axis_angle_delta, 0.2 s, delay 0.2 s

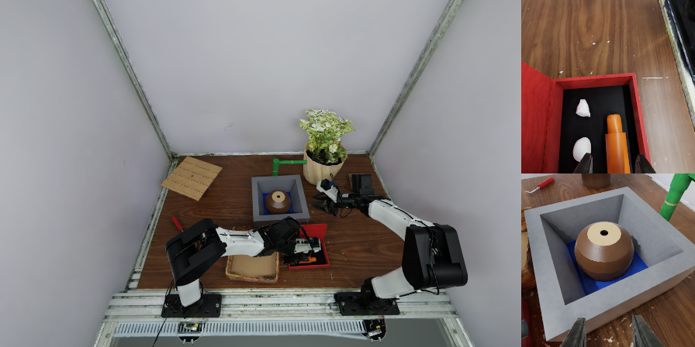R 342 -160 152, 34 81 -48, 93 -38 2, 40. L 157 -105 63, -4 -73 -68, -100 7 -1, 35. Camera -121 62 873, 65 0 -76, -1 -100 -1

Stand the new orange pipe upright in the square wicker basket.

right position: -0.4 0.1 -0.4; rotation: 0.66 0.67 0.34 1.4; gripper: 4.0
left position: -0.2 0.1 -0.3; rotation: 0.85 0.38 -0.37 0.5; gripper: 3.5
